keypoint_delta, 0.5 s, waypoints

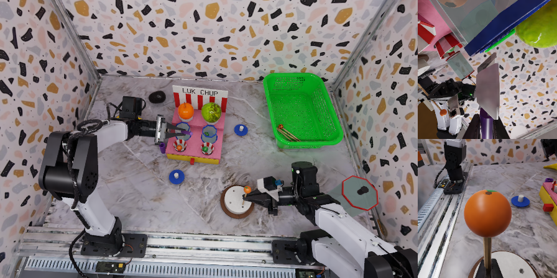R 134 730 236, -97 25 4, 5 4 100, 4. L -81 694 457, 97 22 4, 9 -57 82, 12. Camera 843, 2 85 53, 100 -2 0

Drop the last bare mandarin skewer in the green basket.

R515454607499493526502490517 L545477397502480500503487528
